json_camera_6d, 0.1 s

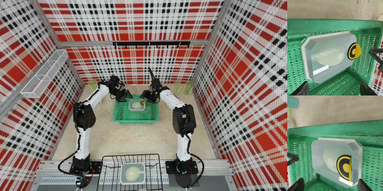R 6 27 928, -59 24 77, 78 43 46, 71. L -122 30 928, 65 42 63, 76 -42 -50, 71. Camera 866, -1 -65 -76
{"right": {"position": [0.006, 0.027, 0.928], "rotation": [0.217, -0.871, 0.441, 0.779, 0.427, 0.459], "gripper": 0.071}, "left": {"position": [-0.122, 0.030, 0.928], "rotation": [-0.052, -0.805, 0.592, 0.758, -0.417, -0.501], "gripper": 0.071}}

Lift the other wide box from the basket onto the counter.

{"right": {"position": [0.006, 0.026, 0.928], "rotation": [0.217, -0.871, 0.440, 0.779, 0.426, 0.460], "gripper": 0.072}, "left": {"position": [-0.120, 0.027, 0.933], "rotation": [-0.063, -0.798, 0.599, 0.750, -0.434, -0.499], "gripper": 0.070}}
